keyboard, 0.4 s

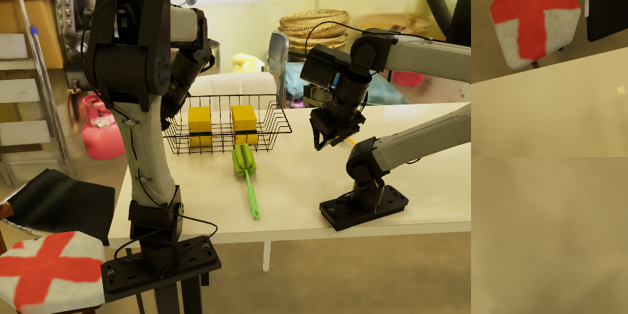R 206 424 740, -13 95 29, 89 -2 45, 40. L -184 381 737, -53 85 6, 14 2 99, 77. Camera 557, 0 53 85, 100 0 0

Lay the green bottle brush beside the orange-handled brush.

R> a48 r9 s31 k3 e3
